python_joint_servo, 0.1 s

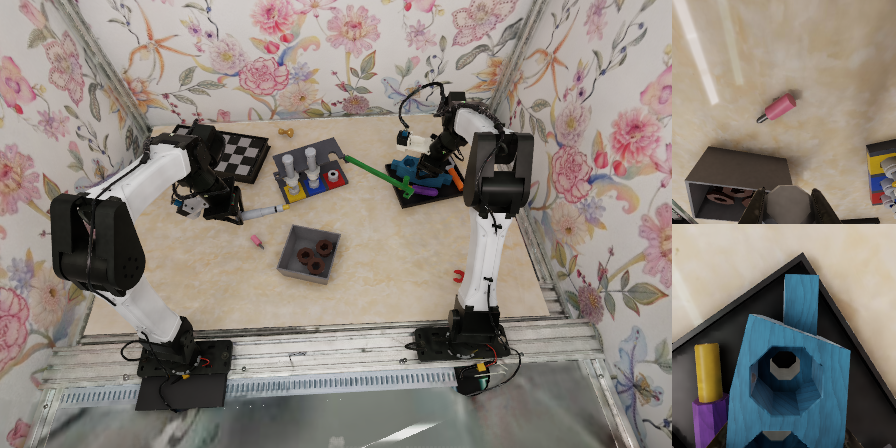R joints -5 129 103 -54 -17 -70, 475 -296 53, 20 28 -94, 91 -42 6, 54. L joints -12 98 76 -65 15 -102, 302 190 118, 0 -26 -97, 100 -1 0, 27. Camera -183 -39 834, 53 0 -85, -5 -100 -3
right.servo_j([-0.088, 2.247, 1.800, -0.942, -0.300, -1.225])
right.gripper.move(0.054)
left.servo_j([-0.216, 1.711, 1.334, -1.135, 0.262, -1.784])
left.gripper.move(0.027)

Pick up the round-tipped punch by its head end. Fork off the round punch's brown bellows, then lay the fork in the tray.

right.servo_j([-0.090, 2.275, 1.792, -0.923, -0.306, -1.225])
right.gripper.move(0.013)
left.gripper.move(0.000)
